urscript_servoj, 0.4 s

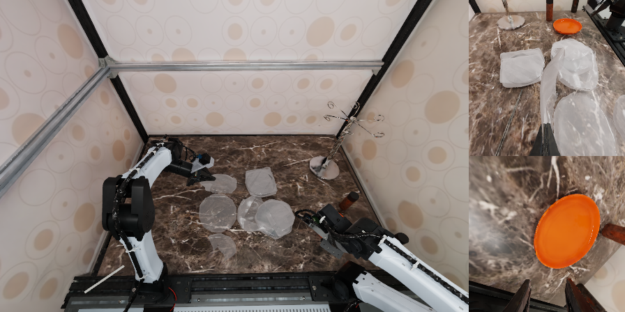R joints 33 48 36 -70 25 -19, 145 -294 94, 33 -27 -90, 70 -57 43, 32. L joints -2 111 87 -67 60 92, 351 140 162, -5 -86 -50, -100 6 0, 2. Camera -58 62 795, 64 -1 -77, -1 -100 1
servoj([0.5773, 0.8428, 0.6263, -1.2190, 0.4406, -0.3249]) # right
rq_move(173) # right
servoj([-0.0435, 1.9379, 1.5252, -1.1776, 1.0533, 1.6043]) # left
rq_move(249) # left

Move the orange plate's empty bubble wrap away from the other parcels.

servoj([0.5784, 0.8386, 0.6434, -1.2349, 0.4530, -0.3120]) # right
servoj([-0.0458, 1.6062, 1.6237, -1.4073, 1.0314, 1.3590]) # left
rq_move(255) # left
